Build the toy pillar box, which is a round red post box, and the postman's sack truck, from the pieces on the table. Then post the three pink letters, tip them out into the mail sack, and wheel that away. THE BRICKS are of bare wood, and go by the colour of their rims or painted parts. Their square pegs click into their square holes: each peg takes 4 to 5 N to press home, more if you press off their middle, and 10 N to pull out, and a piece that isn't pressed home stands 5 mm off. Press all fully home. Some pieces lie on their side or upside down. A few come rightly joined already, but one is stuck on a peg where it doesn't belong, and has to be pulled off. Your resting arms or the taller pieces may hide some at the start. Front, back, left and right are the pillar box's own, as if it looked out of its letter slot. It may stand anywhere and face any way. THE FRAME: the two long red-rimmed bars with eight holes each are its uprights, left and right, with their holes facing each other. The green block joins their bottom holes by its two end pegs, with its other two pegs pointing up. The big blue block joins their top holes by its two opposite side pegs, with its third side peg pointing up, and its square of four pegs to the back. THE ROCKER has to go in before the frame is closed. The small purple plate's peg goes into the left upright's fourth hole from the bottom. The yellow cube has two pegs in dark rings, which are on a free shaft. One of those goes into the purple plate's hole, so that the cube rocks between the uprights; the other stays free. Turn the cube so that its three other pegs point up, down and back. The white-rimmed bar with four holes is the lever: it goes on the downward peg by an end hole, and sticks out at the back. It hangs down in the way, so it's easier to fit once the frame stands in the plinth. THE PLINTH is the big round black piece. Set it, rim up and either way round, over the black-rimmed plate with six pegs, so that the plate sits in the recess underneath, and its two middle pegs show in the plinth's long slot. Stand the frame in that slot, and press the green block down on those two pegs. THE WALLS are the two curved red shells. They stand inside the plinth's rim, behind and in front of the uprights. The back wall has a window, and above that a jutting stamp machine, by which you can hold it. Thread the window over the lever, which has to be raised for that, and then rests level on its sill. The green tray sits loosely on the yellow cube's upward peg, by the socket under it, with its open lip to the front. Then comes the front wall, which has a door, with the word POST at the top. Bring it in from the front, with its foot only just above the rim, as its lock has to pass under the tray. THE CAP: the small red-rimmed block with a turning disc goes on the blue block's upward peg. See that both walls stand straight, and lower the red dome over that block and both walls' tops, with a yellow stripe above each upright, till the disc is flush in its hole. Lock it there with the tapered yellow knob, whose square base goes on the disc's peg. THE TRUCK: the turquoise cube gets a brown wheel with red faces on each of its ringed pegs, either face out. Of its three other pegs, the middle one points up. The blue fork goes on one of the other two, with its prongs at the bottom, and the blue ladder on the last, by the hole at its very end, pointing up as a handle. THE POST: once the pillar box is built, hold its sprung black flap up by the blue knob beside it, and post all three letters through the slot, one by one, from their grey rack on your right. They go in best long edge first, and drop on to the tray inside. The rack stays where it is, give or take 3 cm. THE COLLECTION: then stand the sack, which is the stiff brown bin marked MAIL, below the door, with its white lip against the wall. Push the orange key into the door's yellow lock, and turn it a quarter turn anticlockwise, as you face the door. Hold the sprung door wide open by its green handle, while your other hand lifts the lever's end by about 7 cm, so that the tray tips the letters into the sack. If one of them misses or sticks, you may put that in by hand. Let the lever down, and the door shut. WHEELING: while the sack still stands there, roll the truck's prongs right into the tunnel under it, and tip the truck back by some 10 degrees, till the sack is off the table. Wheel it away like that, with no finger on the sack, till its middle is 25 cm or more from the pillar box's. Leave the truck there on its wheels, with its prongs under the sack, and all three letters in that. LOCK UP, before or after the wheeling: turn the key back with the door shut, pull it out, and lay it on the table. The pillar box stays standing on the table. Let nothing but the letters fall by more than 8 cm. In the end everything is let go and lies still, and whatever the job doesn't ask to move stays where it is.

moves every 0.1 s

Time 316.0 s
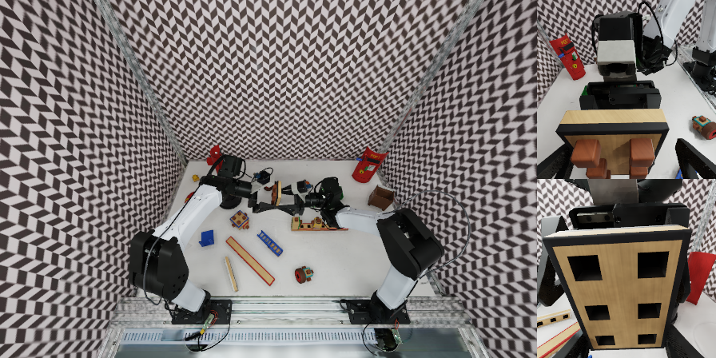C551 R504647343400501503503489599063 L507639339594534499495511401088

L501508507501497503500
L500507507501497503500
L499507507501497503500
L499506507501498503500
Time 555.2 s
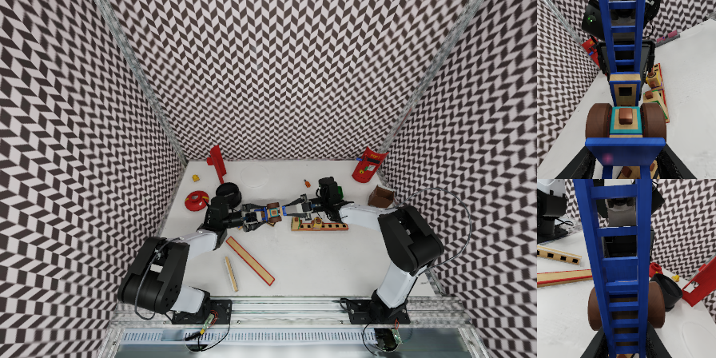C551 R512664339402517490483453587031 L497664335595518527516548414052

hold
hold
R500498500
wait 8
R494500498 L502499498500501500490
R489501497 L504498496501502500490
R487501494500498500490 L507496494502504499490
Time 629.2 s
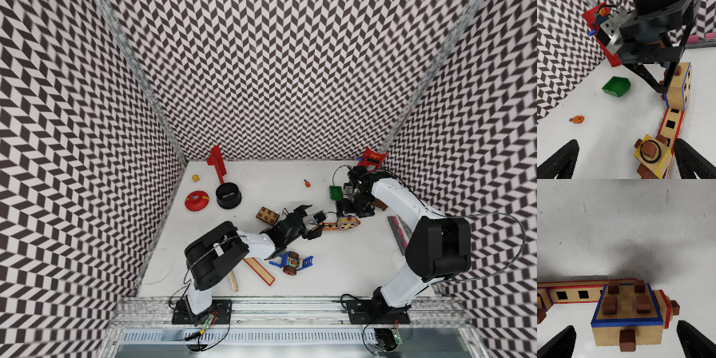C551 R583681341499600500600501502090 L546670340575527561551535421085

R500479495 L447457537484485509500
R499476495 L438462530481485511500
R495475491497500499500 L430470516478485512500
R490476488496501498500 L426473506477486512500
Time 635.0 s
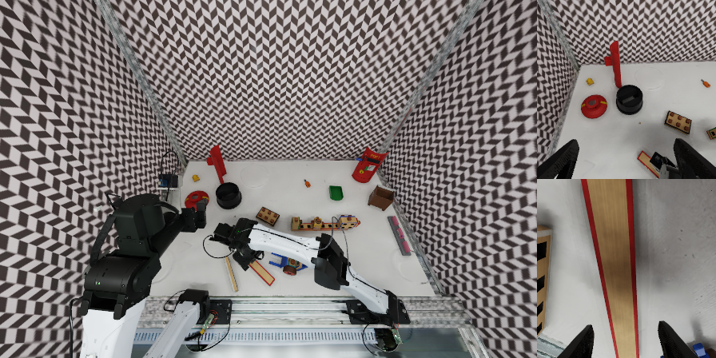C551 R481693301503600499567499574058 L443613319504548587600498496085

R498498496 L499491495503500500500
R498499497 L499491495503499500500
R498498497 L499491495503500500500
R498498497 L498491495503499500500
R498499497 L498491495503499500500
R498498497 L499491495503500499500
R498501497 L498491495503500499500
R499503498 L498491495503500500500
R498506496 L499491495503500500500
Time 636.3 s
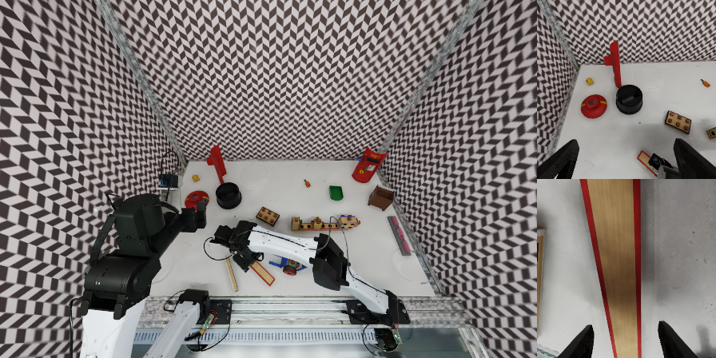C551 R480696301503600499567499575058 L443614319504548587600498496085

R498510496 L499491495503499500500
R497508497 L498491495503499500500
R497506497 L498491495503499500500
R497505497 L498491495503499499500
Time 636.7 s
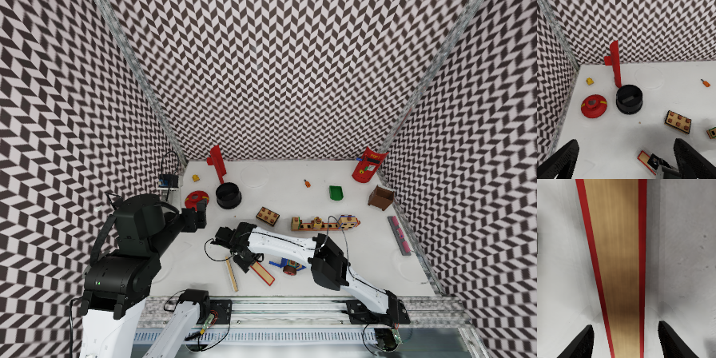C551 R480699301502600499566500575058 L443614319504548587600499496085

R499506497 L498491495503499499500
R499505496 L498491495503499500500
R500504496 L499491495503500500500
R501503496 L498491495503500500500
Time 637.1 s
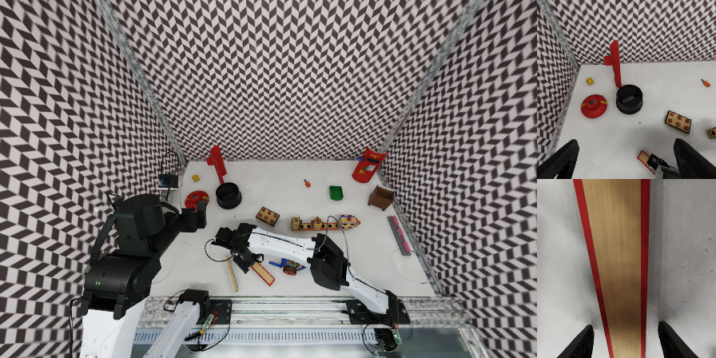C551 R480700301502600499566500575058 L443614319504548587600499496085

R501502496 L498491495503500499500
R500502496 L499491495503500499500
R500501496 L499491495503500500500
R500501496 L499491495503500500500
R501501496 L499491495503500500500
R500501496 L498491495503499500500
R501501496 L499490495504500500500
R500501496 L498491495503499500500
R500501496 L498491495503499500500
R501501496 L499490495503500500500
R501500496 L498491495503499500500
R500500496 L498491495503499500500
R501500496 L498491496503499500500
R501500496 L499491496503500500500
R501500496 L499491496503500500500
R501500496 L499491496503500499500
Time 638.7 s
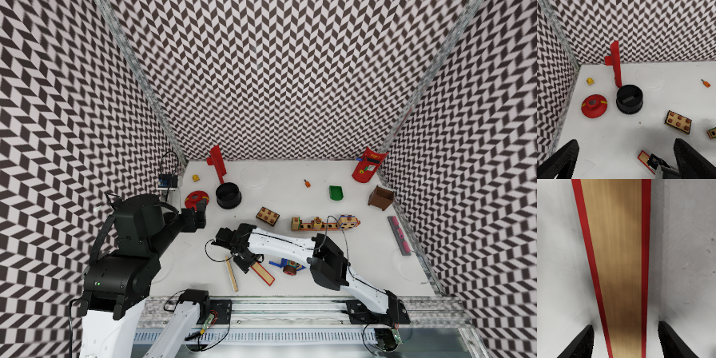C551 R480700301502600499566500575058 L442613319504548587600498496085

R501501496 L499491496503500499500
R500500497 L499491496503500500500
R499498498 L499491496503500500500
R499499498 L499491496503500500500
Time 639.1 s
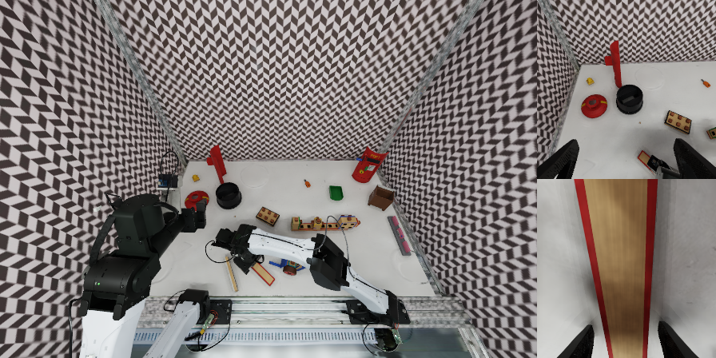C551 R480701300502600499566500576058 L442613319504548587600498496085

R499499499 L499491496503500500500
R499499499 L499491496503500500500
L499491496503500500500
L499492496503500500500
R499498499 L499495496
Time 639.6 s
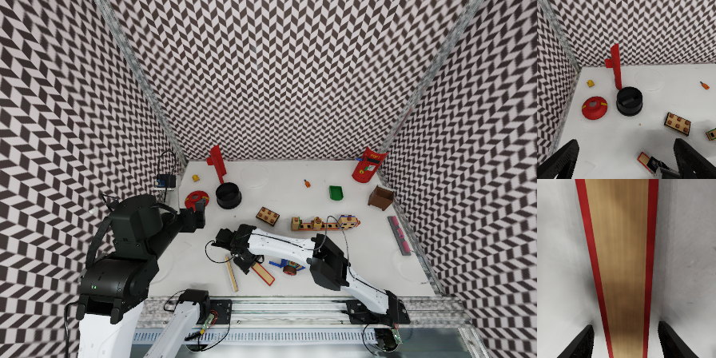C551 R480701300502600499565500576058 L442612318504547588600498496085

R499499499500500500460 L500498498
R499499499500500500460
R500499500500500500461
R499499500500500501469
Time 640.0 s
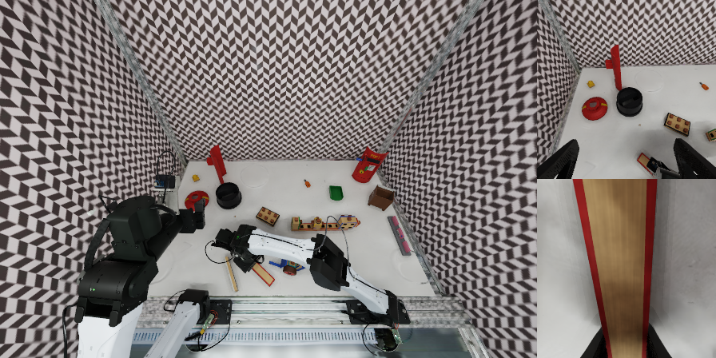C551 R480701300502600499565500576031 L442611318504546589600498496085

R499499500500500500469
R500499500500500500469
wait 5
R500496500
R500493500 L500500500
R500489500
R500486500
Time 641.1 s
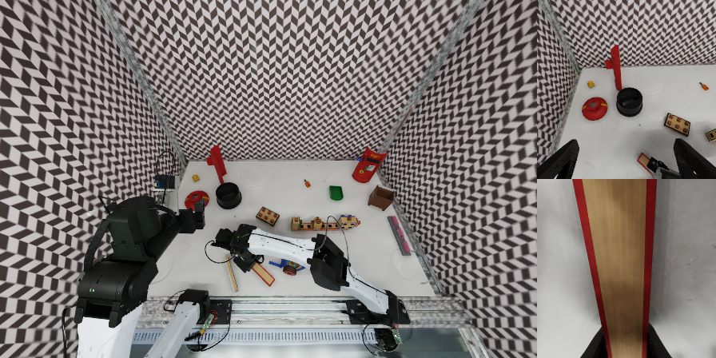C551 R480700300502600498565500576031 L442611318504546589600498496085

R500483500
R501481500
R501477500
R501474500
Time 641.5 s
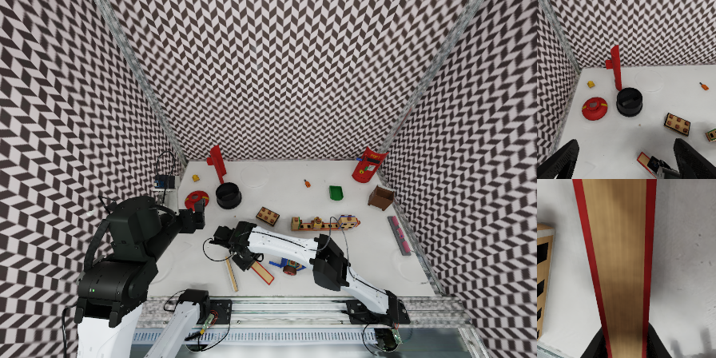C551 R479695300501600499565500576031 L442611318504546589600498496085

R503471500
R505470500
R510468502500500498490
R515468505499501498490
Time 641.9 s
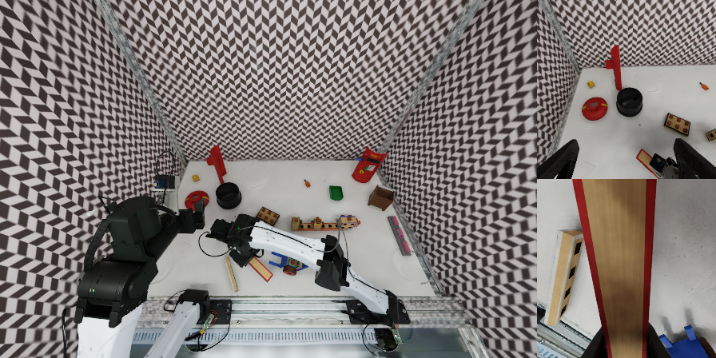C551 R478683301497600500565502576031 L442611318504546589600498496085

R523467507499501498490 L508504504498503498500
R527460511500501499490 L515508509497506496500
R537458525501497500490 L525514514494509493500
R544459538502493501490 L533520519492512490500
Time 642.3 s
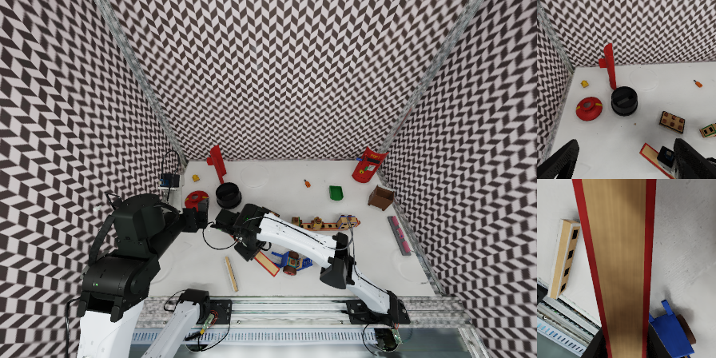C551 R485671304497600500564502577031 L446613319510548587599496491085

R554474549502487499490 L547528521489516486500
R560489553501483496490 L558532521486518483500
R562500551500479495490 L568535517484520482500
R559504549501476497490 L572536512482520481500
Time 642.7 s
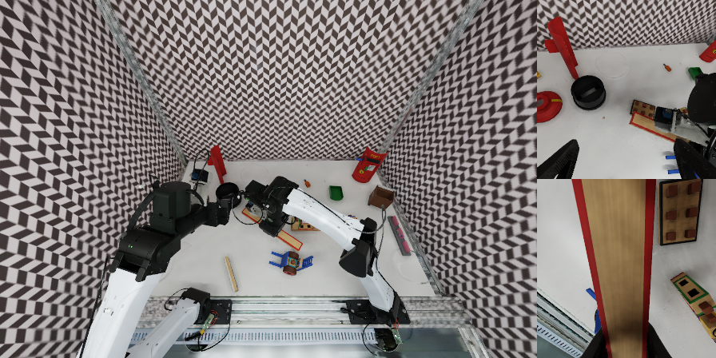C551 R505666321500600500554500584031 L463624326533559574594480474085

R560503544501474498490 L573538504480520481500
R562500540502473500490 L573539497479519482500
R561499534502474500490 L569535489479517483500
R560501529502474500490 L566533485479516484500
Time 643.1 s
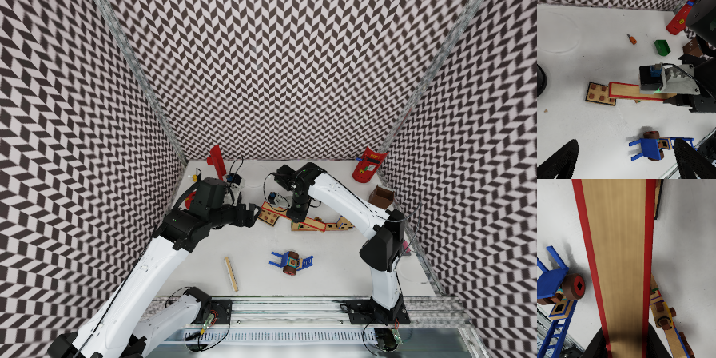C551 R524666331501600499538501592031 L483637326553566553585462463085

R554503522502476500490 L558528487479512485500
R549506517501478500490 L552524489480510486500
R541506512501480499490 L544519492481507487500
R537505510501482500490 L539516492482506488500
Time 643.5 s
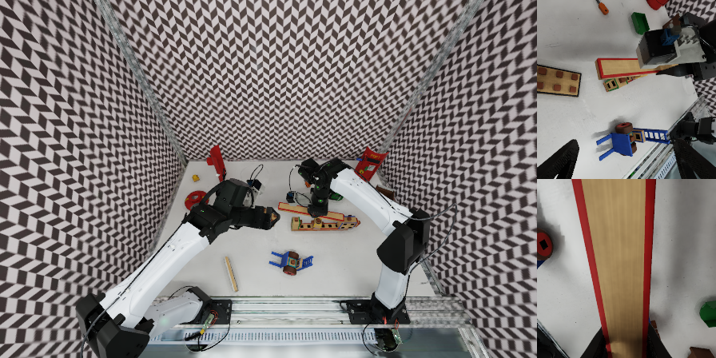C551 R543666337501600500519500598031 L500646323567567531574443463085

R532505507501485500490 L534513492484504490500
R530505505500487499490 L530513492485504491500
R526505504500489499490 L526511492487504492500
R523506503500490499490 L522511493488503493500
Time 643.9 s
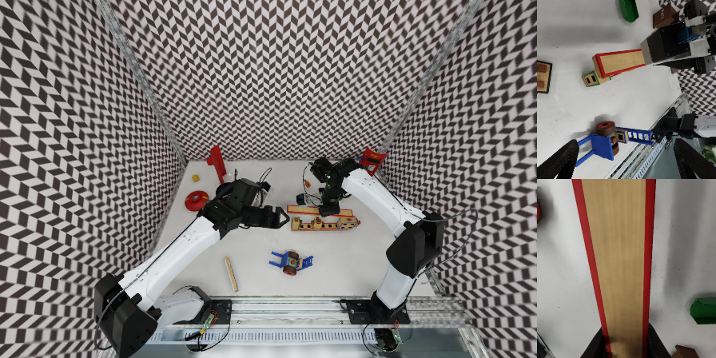C551 R552667338501600500507500600031 L509649321573565520568434469085

R520507502499492499490 L519511492489503495500
R519506501500493499490 L517511492490503496500
R514507502500495500490 L515510492490503497500
R511509501500496500490 L513510493491503497500
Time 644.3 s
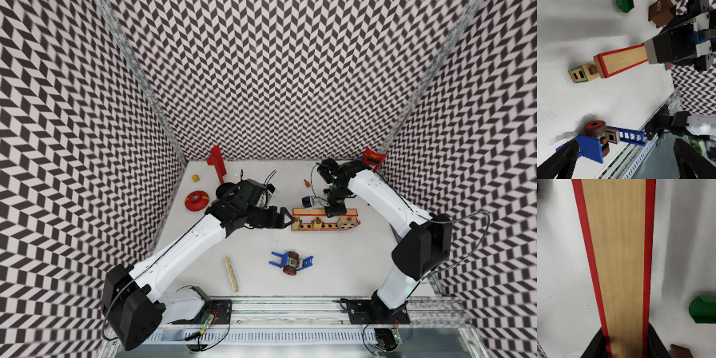C551 R557668338501600500500500600031 L513651320576564514565429472085

R507510502 L512509493492502497500
R505512502 L511507493493502497500
R503511502 L510507493493502498500
R503510502 L509509493493502499500
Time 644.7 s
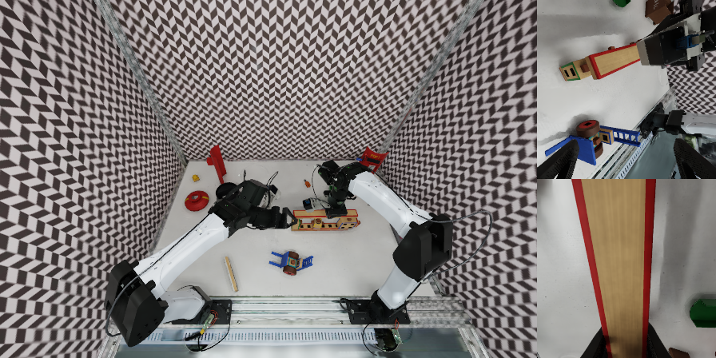C551 R558670338501600500498500600031 L515652320577562511563427475085

R503509502 L508510494494502499500
R503509502 L507508494494502499500
R503507501 L505507495495502499500
R503505501 L504508495495502500500
